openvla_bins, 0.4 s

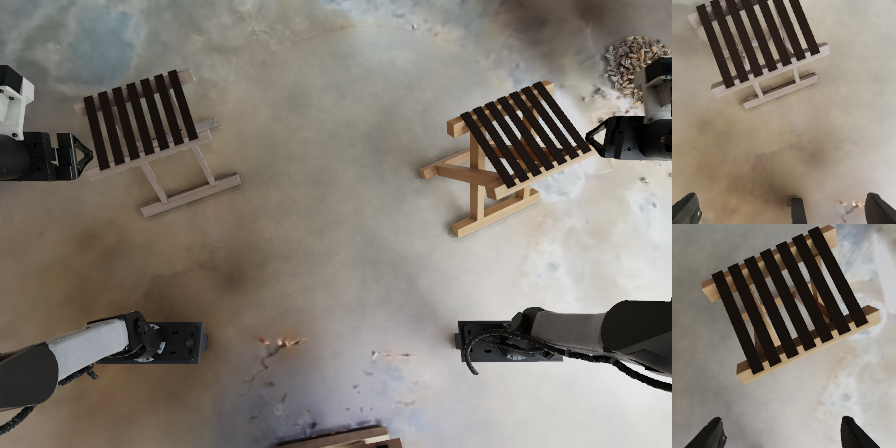R 473 -150 644, -6 -25 97, 100 0 6, 66. L -432 -106 575, -2 -21 98, 100 0 2, 93. Camera 1138, 1 -30 -95

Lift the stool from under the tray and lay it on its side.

159 109 158 143 120 122 178 128 128 128 128 128 128 255
